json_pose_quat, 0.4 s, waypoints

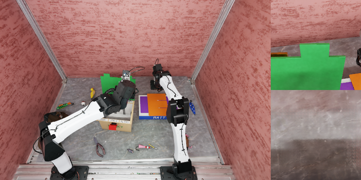R 547 -214 107, 39 2 -92, 2 -100 -1, 39. L 380 -17 328, 91 -12 -39, -14 -99 -1, 11. Camera -117 -56 892, 63 0 -77, 0 -100 1
{"right": {"position": [0.547, -0.214, 0.107], "rotation": [0.007, -0.980, -0.007, -0.197], "gripper": 0.039}, "left": {"position": [0.380, -0.017, 0.328], "rotation": [0.036, 0.831, -0.059, 0.553], "gripper": 0.011}}

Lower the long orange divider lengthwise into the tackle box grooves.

{"right": {"position": [0.542, -0.216, 0.081], "rotation": [-0.002, -0.986, -0.013, -0.165], "gripper": 0.040}, "left": {"position": [0.380, -0.017, 0.327], "rotation": [0.035, 0.831, -0.060, 0.552]}}
